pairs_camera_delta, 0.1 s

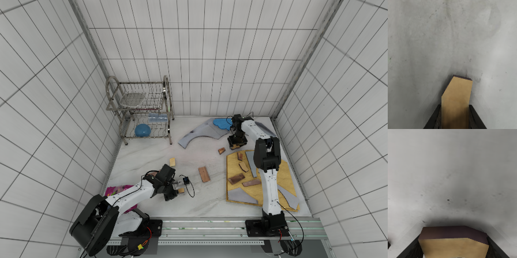R 277 117 1045, 0 64 77, 98 -15 12, 61. L -93 342 857, 39 47 79, 33 73 -60, 31. Camera 892, 0 -64 -77

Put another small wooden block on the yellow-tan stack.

R: position x=+2 y=-30 z=-40 rotation rx=+2.0 ry=-0.1 rz=+0.0 grip=-41 | L: position x=+4 y=-27 z=-32 rotation rx=+0.7 ry=+0.6 rz=-0.6 grip=-31
